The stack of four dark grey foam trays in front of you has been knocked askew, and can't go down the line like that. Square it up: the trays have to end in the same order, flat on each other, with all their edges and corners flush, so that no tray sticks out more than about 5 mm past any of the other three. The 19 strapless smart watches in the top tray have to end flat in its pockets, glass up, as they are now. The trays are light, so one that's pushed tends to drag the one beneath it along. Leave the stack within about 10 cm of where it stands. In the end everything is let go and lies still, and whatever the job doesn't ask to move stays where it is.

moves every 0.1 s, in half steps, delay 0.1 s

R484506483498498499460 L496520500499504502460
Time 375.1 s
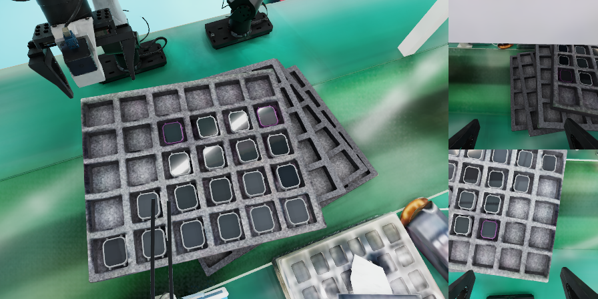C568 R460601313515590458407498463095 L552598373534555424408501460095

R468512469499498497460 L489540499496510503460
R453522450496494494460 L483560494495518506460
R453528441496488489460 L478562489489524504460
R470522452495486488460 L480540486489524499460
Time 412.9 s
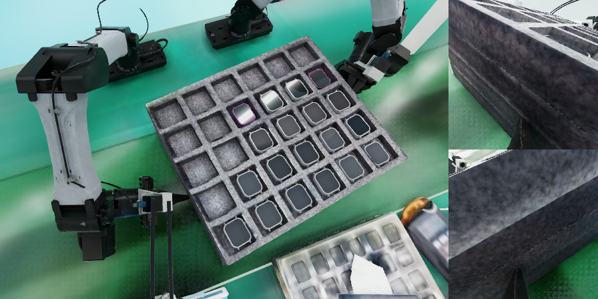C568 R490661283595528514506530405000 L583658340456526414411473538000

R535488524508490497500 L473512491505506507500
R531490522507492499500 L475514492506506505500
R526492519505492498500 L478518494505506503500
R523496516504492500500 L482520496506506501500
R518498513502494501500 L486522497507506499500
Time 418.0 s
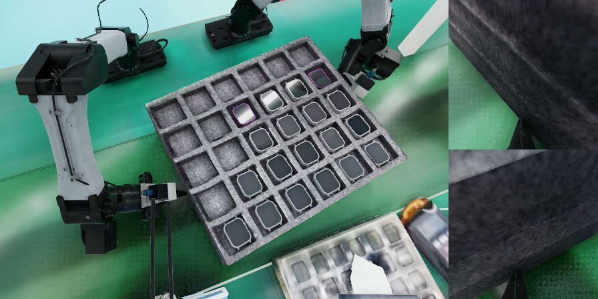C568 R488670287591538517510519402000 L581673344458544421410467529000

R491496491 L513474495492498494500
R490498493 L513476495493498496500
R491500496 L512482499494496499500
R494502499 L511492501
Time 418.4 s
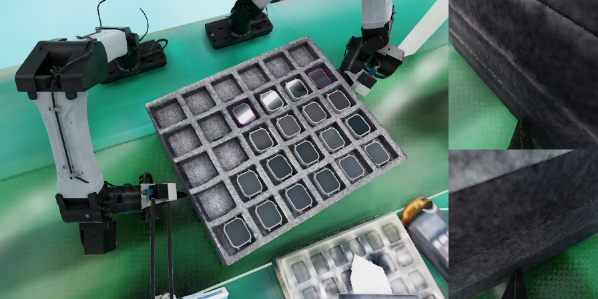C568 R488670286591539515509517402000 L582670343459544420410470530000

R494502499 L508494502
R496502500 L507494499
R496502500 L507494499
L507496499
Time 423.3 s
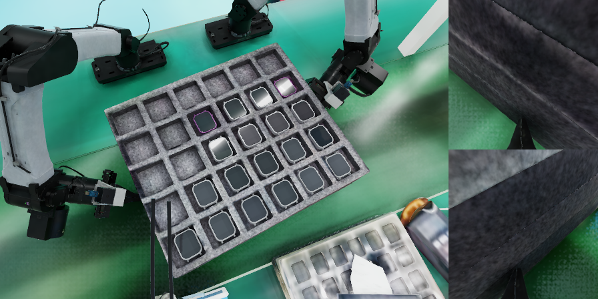C568 R466668283593536494485524404000 L562668335442540429418467547000

R506510510505494504500 L464510505508508506500
R505510509502494505500 L466514506509508504500
R505510509502494505500 L466512506508508506500
R505510509502494505500 L466512506508508506500
R505510509502494505500 L466512506508508506500
R505510509502494505500 L466512506508508506500
R505508507503494504500 L466512506508508506500
R506506505503496504500 L466512506508508506500
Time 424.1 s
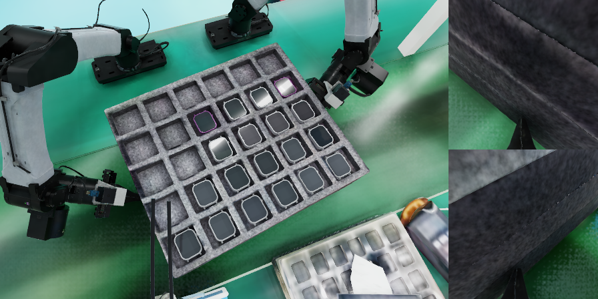C568 R466669284593537495486523404000 L562668335442540429418467547000

R506506505 L468512506508508506500
R506504505 L469512505508506506500
R506504505 L469512505508506506500
R506504505 L468512506508508506500
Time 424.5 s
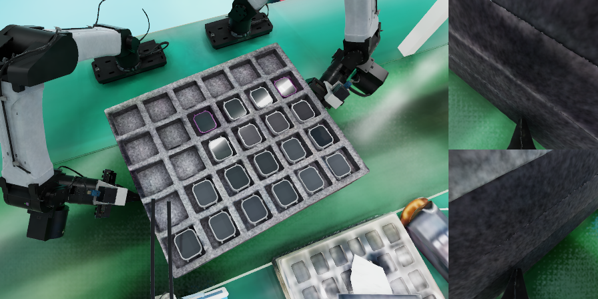C568 R466669284592538496486523404000 L562668335442541429418467547000

R506504505 L469512505508506506500
R505504504 L469512505508506506500
R505504504 L468512506508506506500
R505504504 L468512506507506508500
R505504504 L468512506507506508500
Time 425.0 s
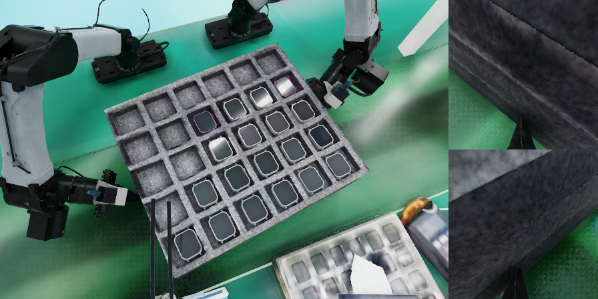C568 R466669284592538496486523404000 L562668335443541429418468547000

R505504504 L468512506507506508500
R485504495500504500500 L497508512505498504500
R465502485497508501500 L526504519502490501500
R452502476496512503500 L548500524500484500500
R432490471497518501500 L558490535498480499500
R417478464497524496500 L571478542495480497500
R409458462496528494500 L564460542493482496500
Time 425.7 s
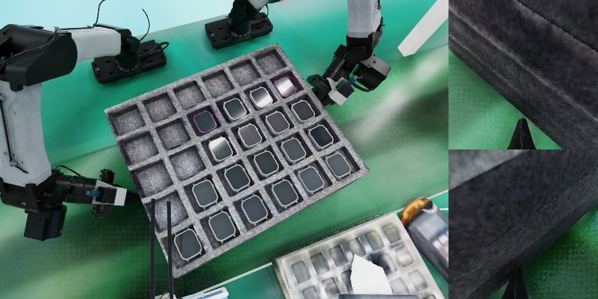C568 R463669284591541496485524404000 L566668338446542427416466542000

R411446468497530492500 L558446540489486495500
R424428478497528492540 L543428539489486495540
R431408482495528491540 L535414537489486495540
R434378485491530491540 L525396535488484497540
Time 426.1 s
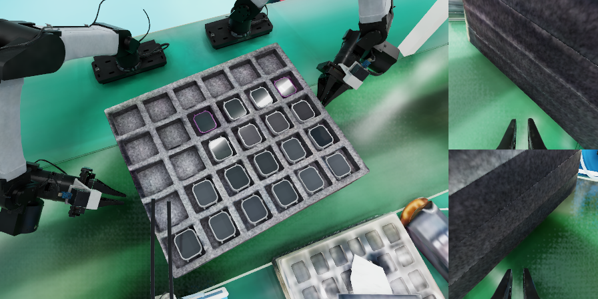C568 R453665283591540488475529408039 L574660345453541422412468536039

R436358489488530492540 L522386533487484498540
R443342499489532490540 L511372532487484500540
R452336507492532489529 L506362529486482502529
R462376504493526488513 L501396521487486503512
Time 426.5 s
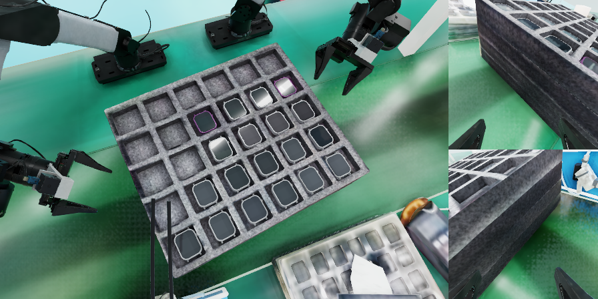C568 R447646284588542478465527410090 L575644350460540418409472531090

R472418498494520486505 L504434511489490504505
R477458489495516487500 L509472504492492507500
R477472484493514488500 L512486503495494506500
R476472481490514488500 L514486503493494505500
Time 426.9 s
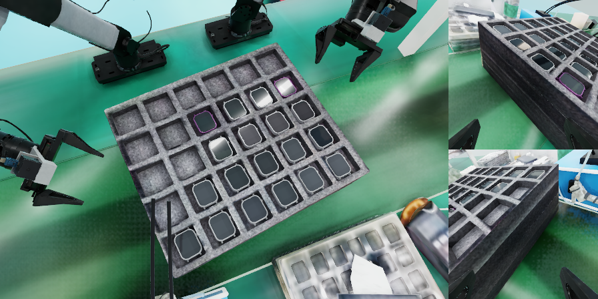C568 R446639286588541477463529412094 L574637351461539417409473530094

R474472481489514490500 L517486502492494503500
R478476482489512490500 L515490501493494501500
R486480484490508493500 L512496499495496502500
R493484488492504498500 L505500498
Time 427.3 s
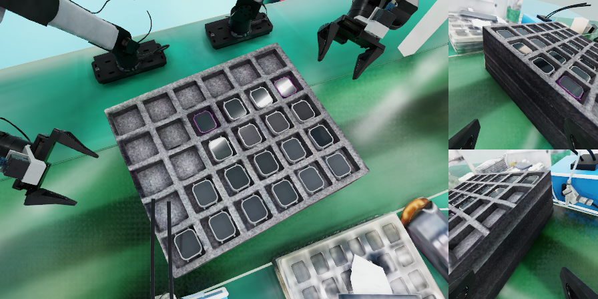C568 R443637285588537471459529413094 L576635352463536415408472528094

R497490492494502499500 L505502498
R498496495 L504502500
hold
hold
